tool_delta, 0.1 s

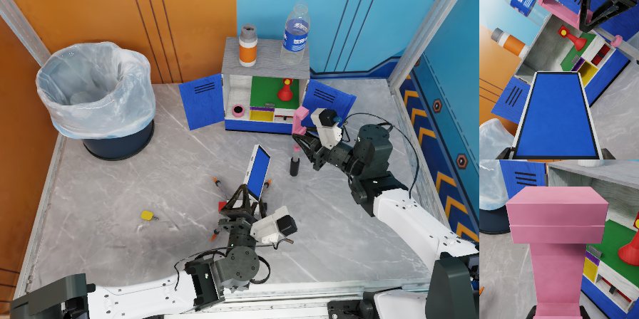R 151 643 412, -72 23 66, 68 2 73, 26. L 25 638 246, 18 6 98, 55 82 -16, 60. Camera 860, 0 88 47, 100 0 0

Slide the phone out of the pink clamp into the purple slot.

R516541519474514503490 L484519533501500468489
